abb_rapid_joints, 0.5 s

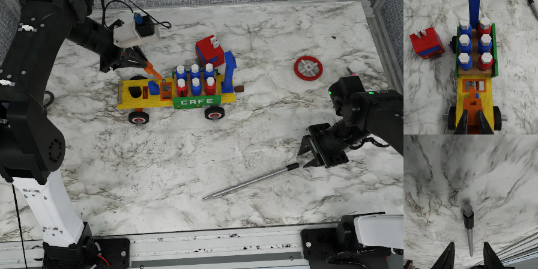R joints 2 82 46 -59 -22 76, 197 -233 58, -10 36 -93, -96 -26 0, 32. L joints -7 118 115 -79 38 79, 406 151 200, 3 -63 -78, -100 -3 -2, 12. Camera -24 27 790, 38 -1 -93, -5 -100 -1
T_ROB_R: MoveAbsJ [2.5,82.4,46.4,-58.5,-21.9,76.5], vmax, fine, tool0;
T_ROB_R: g_MoveTo 31.8;
T_ROB_L: MoveAbsJ [-6.6,117.7,115.1,-79.1,38.1,79.0], vmax, fine, tool0;
T_ROB_L: g_MoveTo 11.5;

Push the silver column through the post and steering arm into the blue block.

T_ROB_R: MoveAbsJ [2.5,82.4,46.4,-58.6,-21.9,76.5], vmax, fine, tool0;
T_ROB_R: g_MoveTo 33.0;
T_ROB_L: MoveAbsJ [-6.6,118.4,115.7,-80.3,38.9,79.3], vmax, fine, tool0;
T_ROB_L: g_MoveTo 0.0;
